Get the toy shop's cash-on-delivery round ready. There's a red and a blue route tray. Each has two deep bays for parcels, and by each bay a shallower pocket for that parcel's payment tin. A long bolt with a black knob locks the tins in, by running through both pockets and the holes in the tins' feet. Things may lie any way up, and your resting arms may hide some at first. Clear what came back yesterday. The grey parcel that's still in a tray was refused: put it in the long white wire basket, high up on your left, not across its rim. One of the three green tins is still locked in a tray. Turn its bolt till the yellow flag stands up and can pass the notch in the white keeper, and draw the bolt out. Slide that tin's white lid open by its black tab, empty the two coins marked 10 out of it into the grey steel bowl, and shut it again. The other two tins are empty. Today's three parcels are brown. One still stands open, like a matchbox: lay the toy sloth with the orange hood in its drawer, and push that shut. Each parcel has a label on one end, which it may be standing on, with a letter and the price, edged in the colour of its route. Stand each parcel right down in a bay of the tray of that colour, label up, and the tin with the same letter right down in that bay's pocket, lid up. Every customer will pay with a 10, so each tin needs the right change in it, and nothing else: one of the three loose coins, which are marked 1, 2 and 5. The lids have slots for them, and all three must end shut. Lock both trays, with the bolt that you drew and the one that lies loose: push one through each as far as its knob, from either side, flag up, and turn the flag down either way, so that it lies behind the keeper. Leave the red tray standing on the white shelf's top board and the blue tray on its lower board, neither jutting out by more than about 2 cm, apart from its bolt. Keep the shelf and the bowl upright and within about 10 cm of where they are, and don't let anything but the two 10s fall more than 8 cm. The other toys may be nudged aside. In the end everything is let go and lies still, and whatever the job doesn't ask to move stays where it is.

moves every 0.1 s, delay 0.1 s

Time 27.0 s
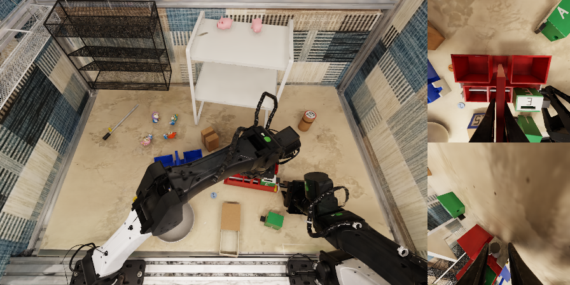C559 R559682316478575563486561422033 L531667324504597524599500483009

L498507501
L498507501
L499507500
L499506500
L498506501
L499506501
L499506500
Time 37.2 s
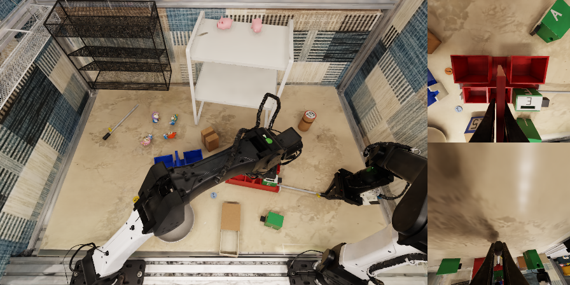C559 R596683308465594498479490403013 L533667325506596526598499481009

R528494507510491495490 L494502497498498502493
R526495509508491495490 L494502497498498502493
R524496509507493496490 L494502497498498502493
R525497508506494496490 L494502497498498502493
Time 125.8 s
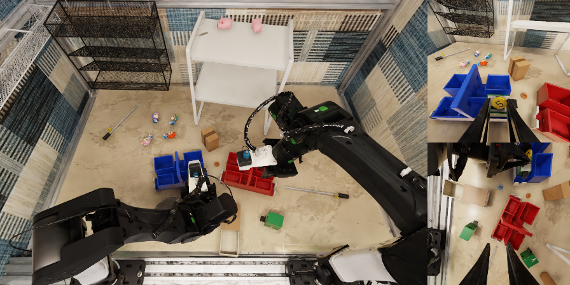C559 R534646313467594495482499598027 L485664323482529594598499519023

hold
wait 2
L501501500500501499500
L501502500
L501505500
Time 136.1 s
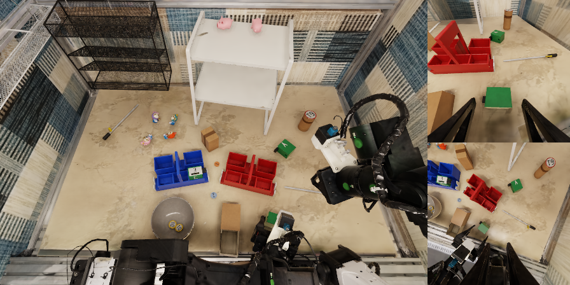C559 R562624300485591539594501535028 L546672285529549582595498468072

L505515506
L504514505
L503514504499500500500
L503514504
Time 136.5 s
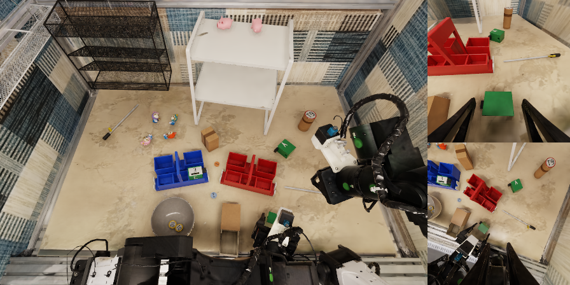C559 R562624300485591539594501535028 L547674288529549582595498468072

L503514505
L504511504
L503509502
L503509501499500500500
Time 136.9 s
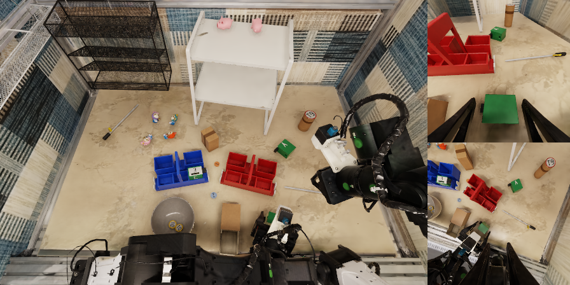C559 R562624300485591539594501535028 L547676289528550582595499468072

L502509500
L502509500
L503507499
L503506499
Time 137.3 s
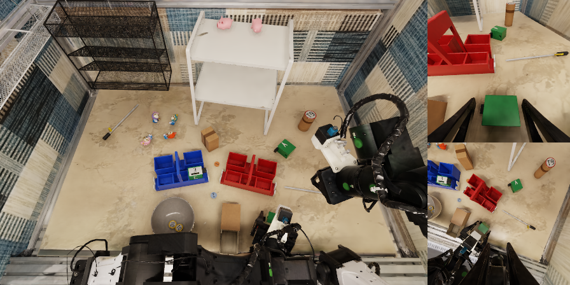C559 R562624300485591539594501535028 L547677290527550582595500468072

L503506499
L503504499
L504501499
L504498499
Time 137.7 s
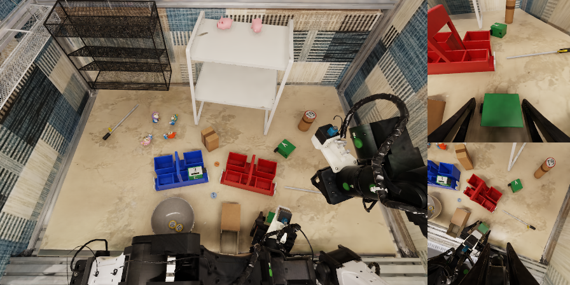C559 R562624300485591539594501535028 L547679290527551582595501468072

L503498500
hold
hold
hold
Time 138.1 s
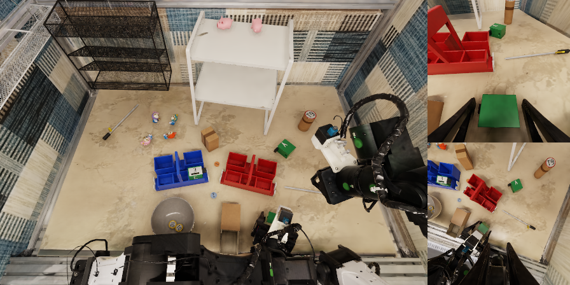C559 R562624300485591539594501535028 L548678290528551582595500468072

L500500500500500499464
L500500500500500499464
L499500500500500500482
L498501500500500500492
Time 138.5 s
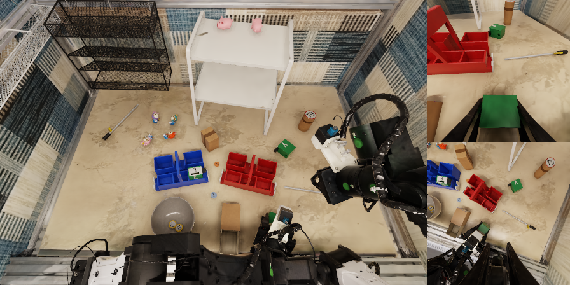C559 R562624300485591539594501535028 L548678289528551582595499468046

L498495500500500500491
R500501500 L498490500500500500491
L496472504498500492490
L493453509496499484490
R500500500 L482431520492498472490
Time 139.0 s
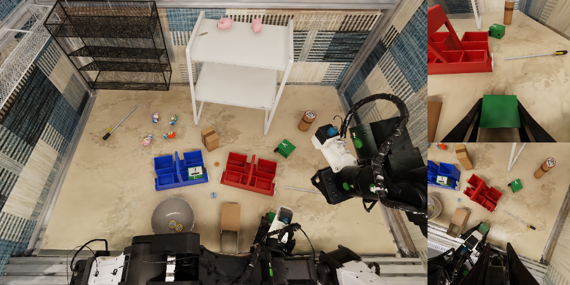C559 R562624300485591539594501535028 L546678290529552580595497468046

L478412529491496460490
R490496506504494505500 L472405535490495453490
R479492512508488510500 L471407535490495450490
R464485521515479518500 L469416533489496450490
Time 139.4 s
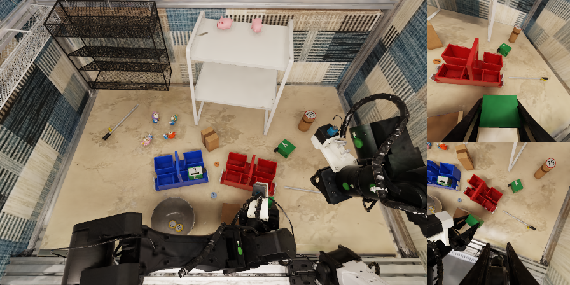C559 R561624301481589541593502537028 L534655301541547578589460478046

R454480526519473524500 L467421532488497450490
R448478529522468528500 L465423533488498448490
R444474531525465531500 L464423534488498446490
R443472531527464532500 L462425534488498444490
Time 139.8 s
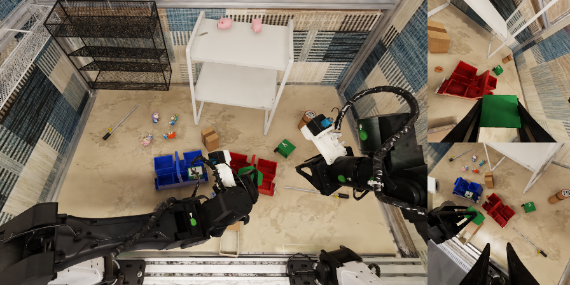C559 R549620309452574546579515559028 L520636315551536578564423494046

R443470530527464533500 L461426533489499444490
R444467529529464532500 L460433532491499446490
R447465527531464532500 L460438531493498449490
R450464525530464532534 L468451523497498462490
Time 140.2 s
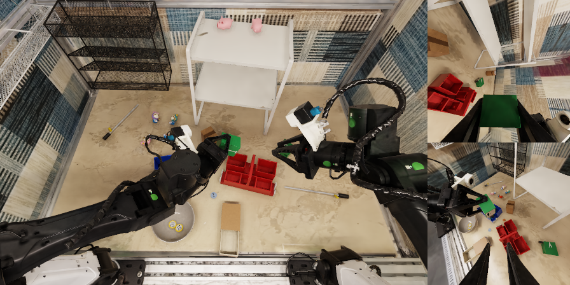C559 R534616319420546539553520583028 L503622331554520582521403510046

R452464521529465532534 L476460516501499473490
R456470517525467530518 L489467504504501482490
R459476511521469527500 L497471496505503487490
R469487506513477519500 L500472493506504490490
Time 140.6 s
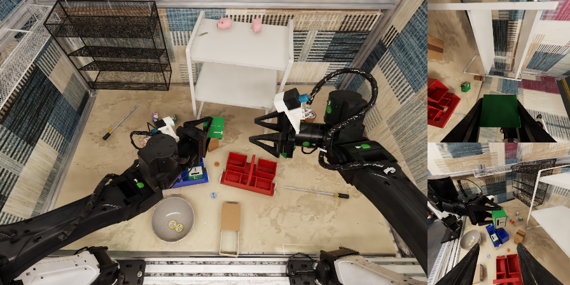C559 R521612329403514520522513597062 L497620336553516583504401516046

R479497504506484512500 L500472493507503491490
R489497497504490507500 L499472494507502492490
R495498495502494504500 L498472494507502492490
R497498493501496502500 L498473495507502493490
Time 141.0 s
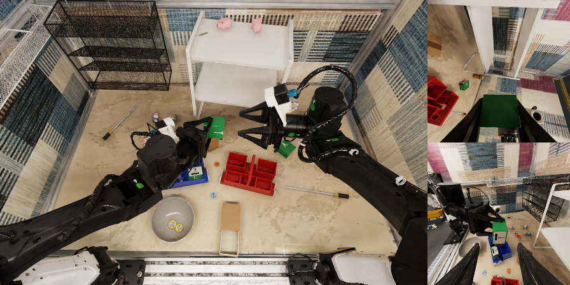C559 R516611332401504510510509599062 L497617335555513583501401515046

R498501493500497501500 L499481497505502495490
R498503494499497501500 L500492499503501498490
R498504495
R499504496 L501503501
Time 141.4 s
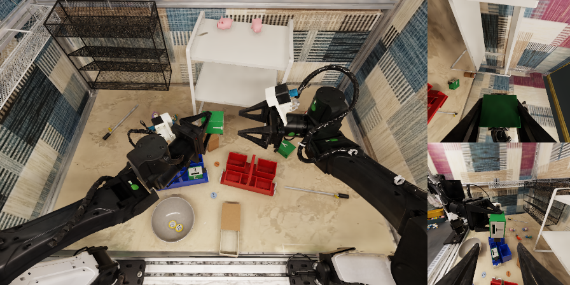C559 R516611331400503508508508599062 L497612334556506582496401510046

R499503498 L501503501
R500503499 L501503501
R500503500 L501503501
R500503501 L501503501
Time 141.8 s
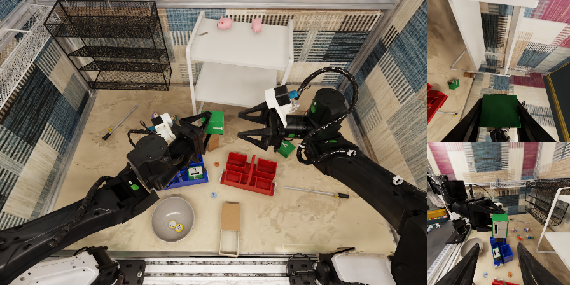C559 R515611330400502506507509599062 L497612334556506582496401510046

L500503501
L500503501
L500503501
L501503501
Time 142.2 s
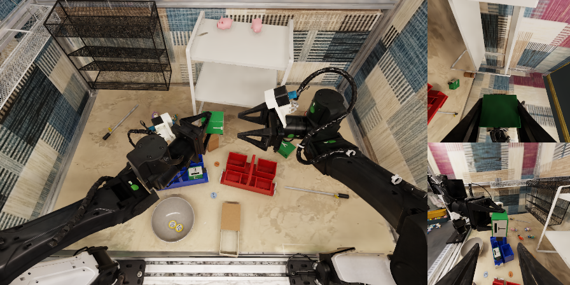C559 R515612330400503506507510599062 L497612334556506582496401509046

R498498502499501499500 L500503501
R495497503499502499500 L500502501
R489493505499503499500
R484488508501504500500
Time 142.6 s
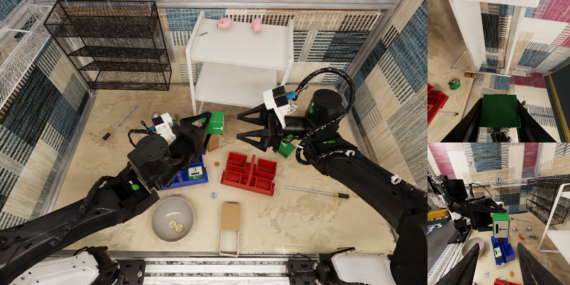C559 R514613329400503505506512599062 L497612335556506582497401510046

R480487510502504500500
R480489511502504500500
R483491511502504500500
R487494510501504500500
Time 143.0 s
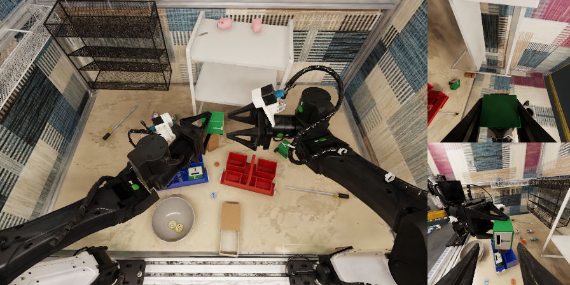C559 R508611330400503505506511599062 L497612335556506582497401510046

R489494509502504501500
R490494508502503501500
R491493507503503501500
R493492507503503501500
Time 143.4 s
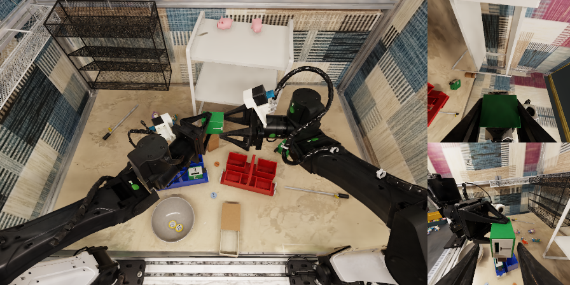C559 R504613330400504506506512599062 L497612335556507582497401510046

R494491506503502501500
R494491505503501501500
R495490505503501501500
R496489505504502501500
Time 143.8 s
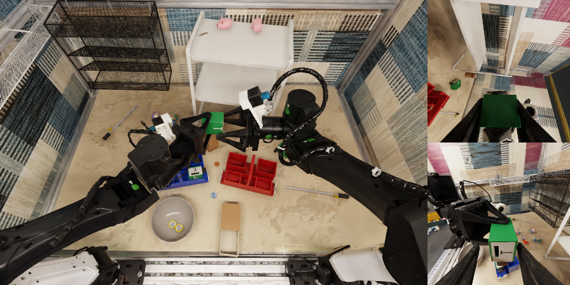C559 R502614330400505505506513599062 L497613335556507582497401510046

R498488506504502501500
R499488506504502502500
R500488506504502502500
R500488506504502501500
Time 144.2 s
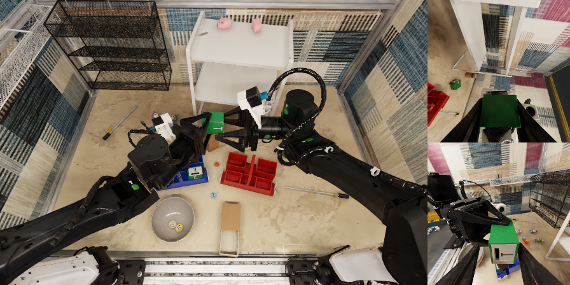C559 R502614330400505505506513599062 L497613335556507582497401510046

R500490505503502501462
R500493504502502501462
R500499502501501500481
R500499499500499500492
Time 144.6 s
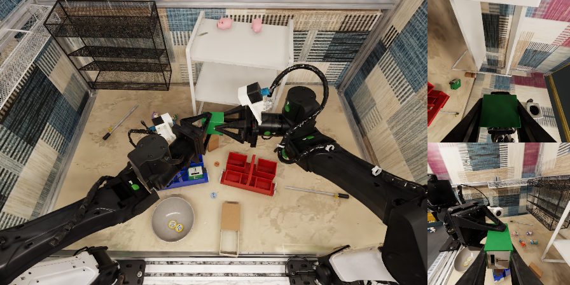C559 R502612332400504508508511599033 L497612335557507582497401510046

R500499499500499500492
R500499499500499500492
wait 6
L500500500500499500515
L500500500500499500515
L496503495499499501511
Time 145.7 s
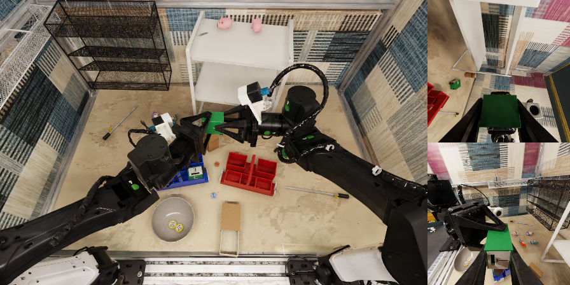C559 R501611332400504507508510599033 L497612335556507582497401510059

L493505490
L483506477498500502500
L474507464497500502500
L475506460498501501500
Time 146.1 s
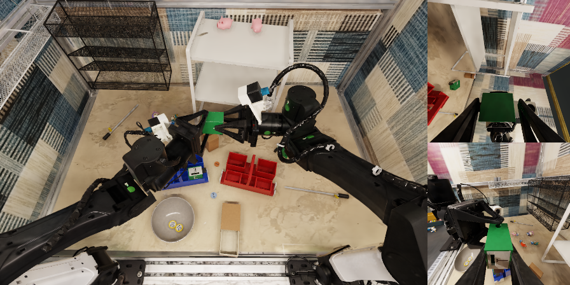C559 R501611332400504507507510599033 L493610330555505583496400509059

L480505465499501501500
R509508501498502497490 L489509479
R518514502496504494490 L496517490496500503500
R538523504494510487490 L500522496495501504500
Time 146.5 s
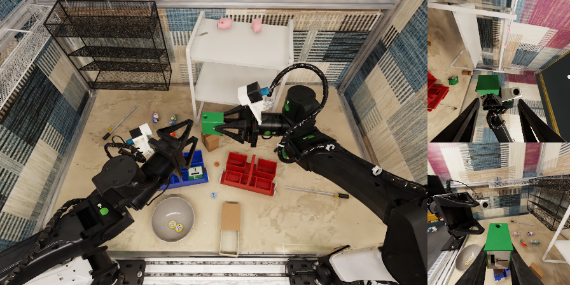C559 R502612332400505507507512599033 L488606323555501583493400506060

R556528504495515481490 L501522497495501504500
R566537499497519471490 L501521497496501504500
R568548495498521463490 L501520497496501504500
R563558489499519456490 L501516497497501503500
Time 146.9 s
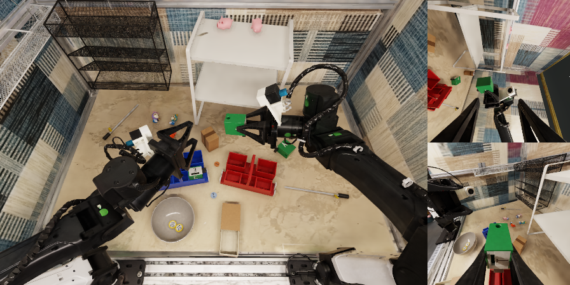C559 R519619335406523523527514595033 L488608322555504583495400508060

R561565483499517452490 L501508498
R558566475498512449490 L501503498
R557563470498509448490
R553561464497506448490
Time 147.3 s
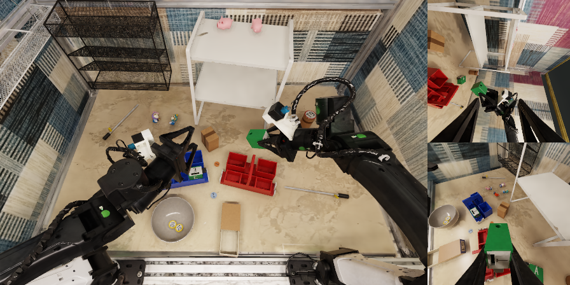C559 R537636332434564540548495588033 L488612322556507583497401510060

R549559459495504449490
R534554461495499452490 L499498500
R522548466497497455490 L499498500
R506543473497494464490 L499498500
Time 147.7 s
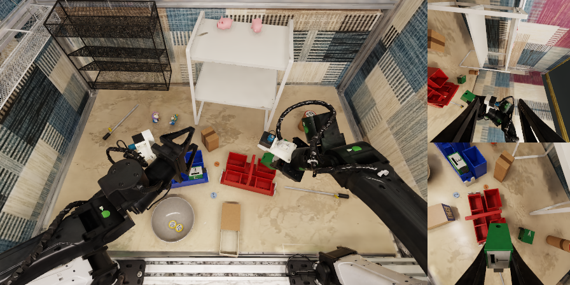C559 R544651321468587537541478589033 L488612322556507583498401510060

R497541478497494471490 L500498500
R499534485496497481490 L500498500
R502528488496499489490
R506516493498501494490
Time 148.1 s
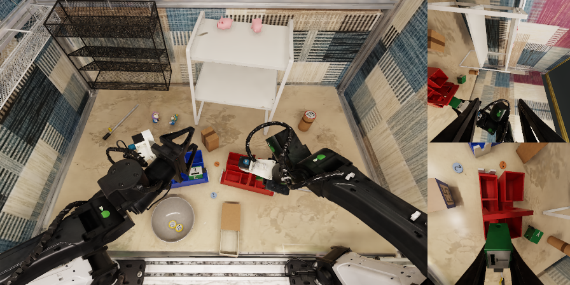C559 R540660316483593532527474593033 L488612322556507583497401510060

R506510496499501496490
R506509497499501497490
R506509496498501497490
R505509496498501497490
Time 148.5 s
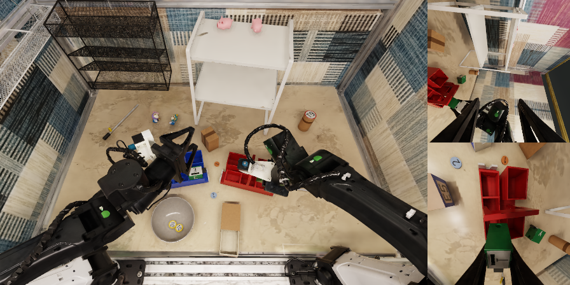C559 R541661315485594532527473593033 L488612322556507583497401510060

R506509496498501497490
R505508496
R504505496
R502502498
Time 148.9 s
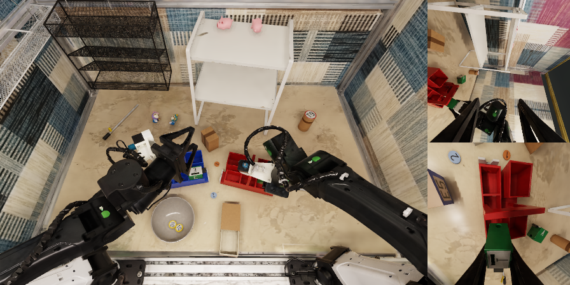C559 R542663315487594530527474593033 L488612322556507583497401510060

hold
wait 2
R499501500500500501490
R498502501
R497505502501499502490
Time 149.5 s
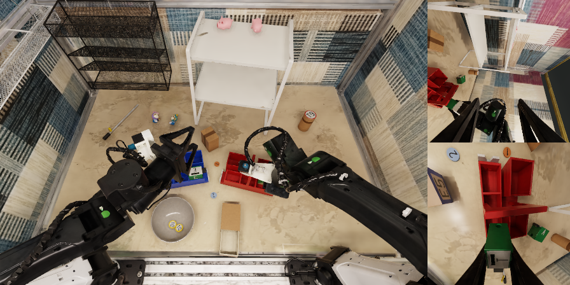C559 R542663314488595530527474593033 L488611322556506583497401510060

R495506503
R495508503
R495508503
R495507502
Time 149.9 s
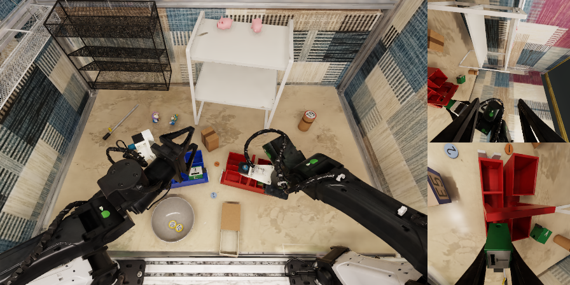C559 R542666315488594530527474593033 L488611322556506583497401510060

R496505501
R496502501
R496500502
R497499502
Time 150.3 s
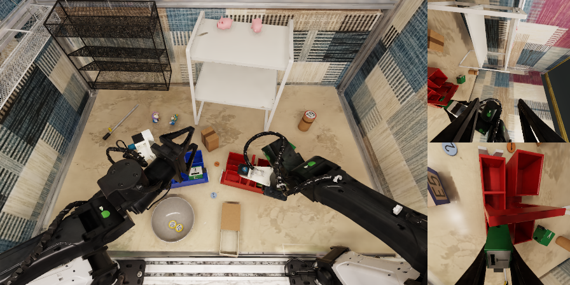C559 R542668314487594531527474593033 L488611322556506583497401510060

R497499501
R497499501
R497499501
R498499500
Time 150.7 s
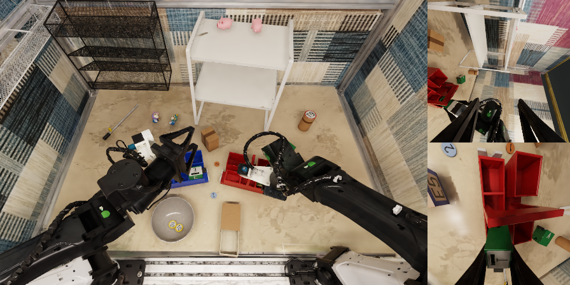C559 R542667315487594531527473592033 L488611322556506583497401510060

R498500498
R498500496
R498500494
R498498495
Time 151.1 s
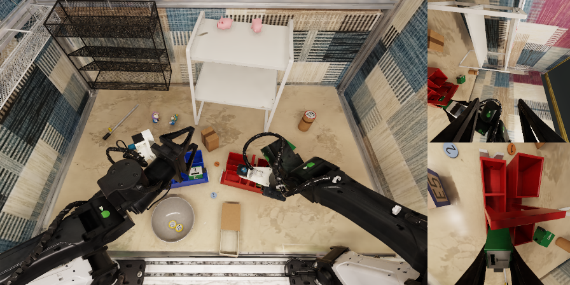C559 R541668314487594531526473593033 L488611322556506583497401510060

R499497495
R500497496
R501498496
R502498497499500500490
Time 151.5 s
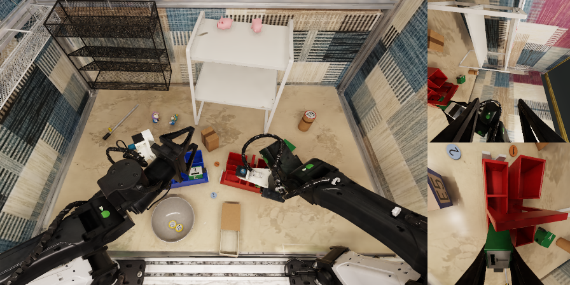C559 R540668313486594531526473593033 L488611322556506583497401510060

R503498496
R505498496
R507498495
R508499495
R508499495
R507499495
R505499496
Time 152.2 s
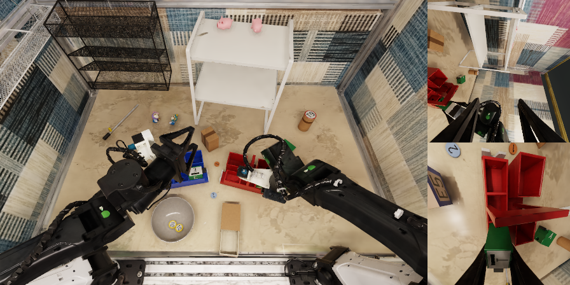C559 R542668313487594531527473592033 L488611322556506583497401510060

R503499496
R503500496498498500490
R504503496496498499490
R503505495494499498490
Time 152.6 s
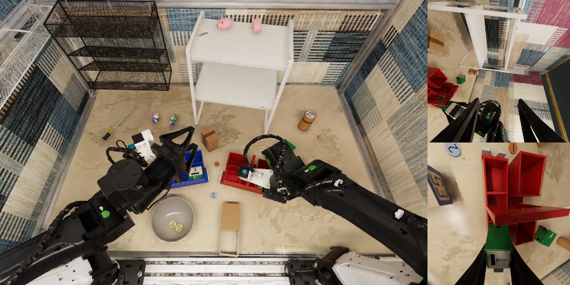C559 R542668313486594531527473593033 L488611322556506583497401510060

R503507496491499496490
R503509496488499495490
R503509496486499494490
R504510496486499494490
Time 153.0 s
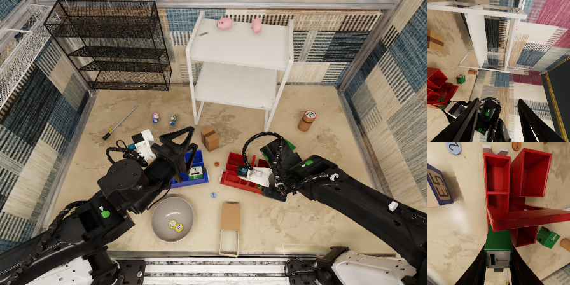C559 R541669313488596525526479594033 L488611322556506583497401510060

R503511496486499494490
R503512497486499494490
R503512497486499494490
R503513497486499494490
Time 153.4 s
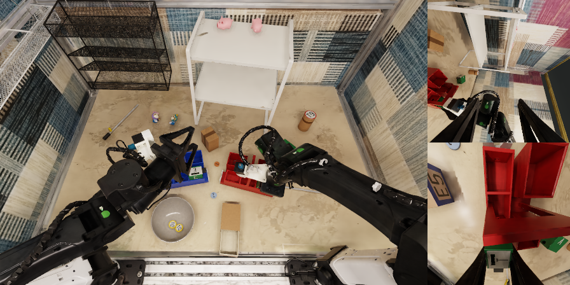C559 R541670314493599515526488596033 L488611322556506583497401510060

R503512498487499494490
R503511499487499495490
R502508499490499496490
R501504501493499497490
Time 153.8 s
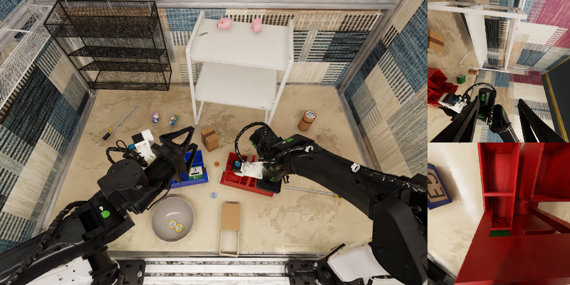C559 R541674315497600506525495597033 L488611322556506583497401510060

R501501500496499498490
R501500501497499499490
hold
hold
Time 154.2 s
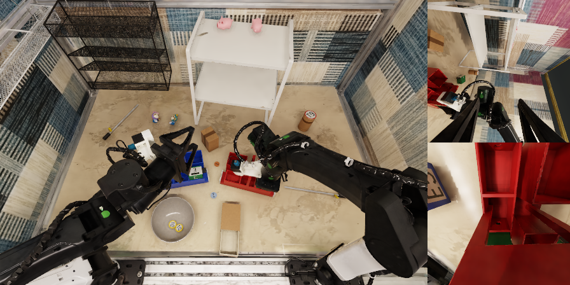C559 R541674315498600503525497597033 L488611322556506583497401510060

R501500500497499499514
R501500500497499499509
R503495496496499498505
R506490490495500498500
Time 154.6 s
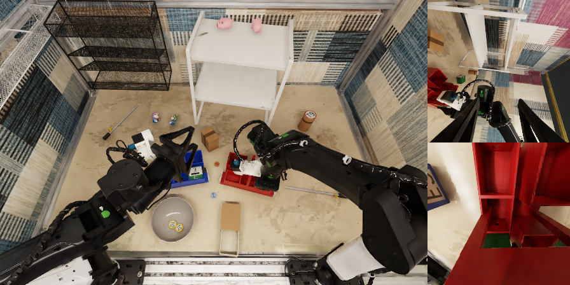C559 R541674316498600502525498597043 L488611322556506583497401510060

R506478489495500498500
R506468490496500498500
R504463493
R503464494
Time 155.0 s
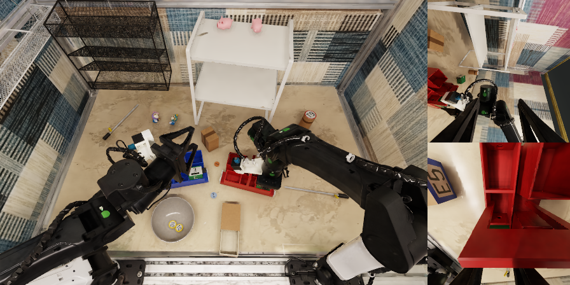C559 R541668316500600499525501597042 L488611322556506583497401510060

R498465496498501500500
R493466499
R477463512499502501500
R463466521498503501500
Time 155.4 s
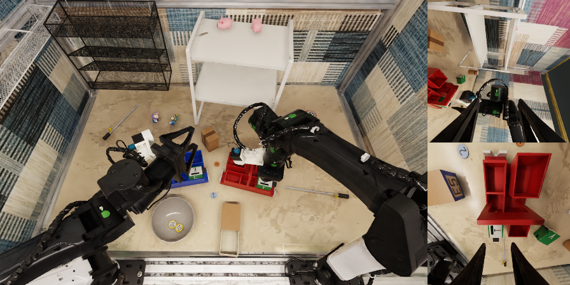C559 R539657319498600501525499597042 L488611322556506583497401510060

R446484529498503502500
R438500532499503503500
R437522530500503504500
R437536530501503505500
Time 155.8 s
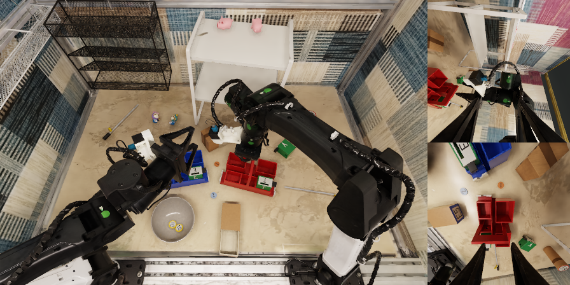C559 R519653333494600504524498597042 L488611322556506583497401510060

R446548523501503505500
R452553519502503505500
R468544509501502503492
R479533503500502501492
